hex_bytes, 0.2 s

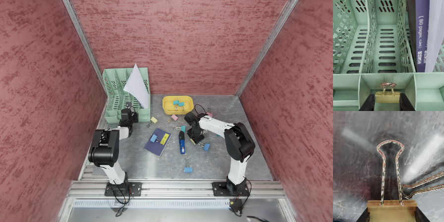R 200 860 410, 4 100 -4, 55 -5 -83, 48. L -237 789 588, -5 46 88, 100 0 6, 32. Camera 886, 1 79 61, 100 -1 0

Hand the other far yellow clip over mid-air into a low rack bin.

7FD81C7AC7EF8017FE9F78097F57FB8007F8800A76
